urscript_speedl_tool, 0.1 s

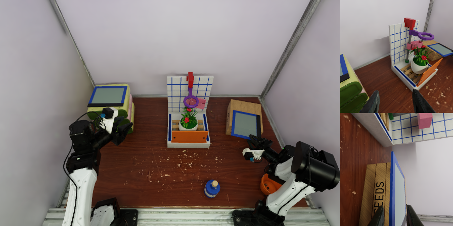R 403 783 461, -48 18 86, 6 -97 23, 29. L -189 576 423, 59 21 78, 80 0 -60, 46. Camera 883, -1 78 63, 100 1 0

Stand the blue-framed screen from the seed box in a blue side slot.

speedl(in_tool([0.003, -0.003, 0.025, 0.00, 0.05, -0.01]), a=5) # right
rq_move(173) # right
speedl(in_tool([0.000, 0.000, 0.000, 0.00, 0.00, 0.00]), a=5) # left
rq_move(121) # left
